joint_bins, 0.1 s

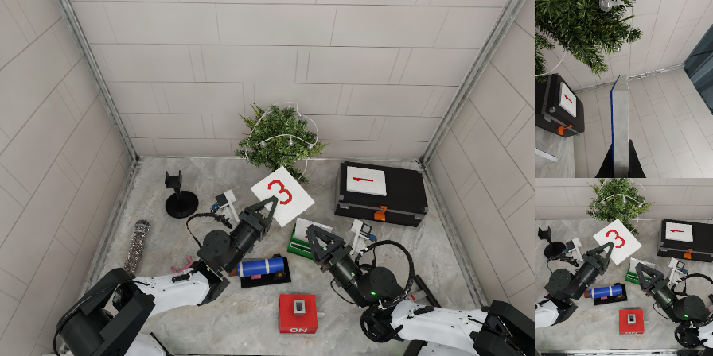R joints 48 70 15 69 9 79, 258 -59 270, 76 61 22, -27 -1 96, 30. L joints -40 83 31 65 -3 -79, 327 34 291, 78 -60 21, -27 -1 96, 10. Camera -129 54 922, 65 -1 -76, 0 -100 1

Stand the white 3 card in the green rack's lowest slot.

124 122 130 111 117 112 104 133 117 126 111 146 140 0
